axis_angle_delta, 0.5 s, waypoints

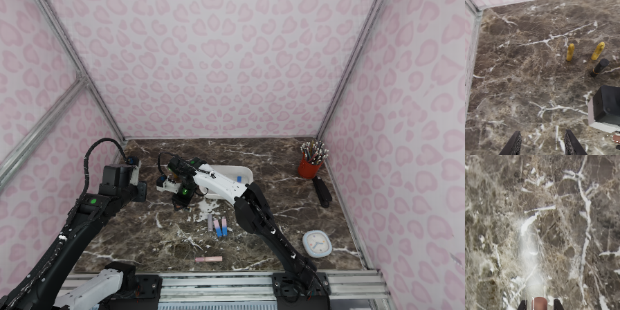R 270 160 92, -23 44 -87, 91 -20 -35, 23. L 291 281 222, 69 6 -72, -4 -99 -11, 40. Camera -115 -56 885, 64 -1 -77, -1 -100 1

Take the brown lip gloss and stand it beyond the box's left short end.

right position: 1.5 -3.1 6.1; rotation: 0.14 0.66 -0.74 18.7; gripper: 0.0
left position: -0.8 -5.9 0.5; rotation: 0.33 -0.84 -0.44 17.1; gripper: 3.9
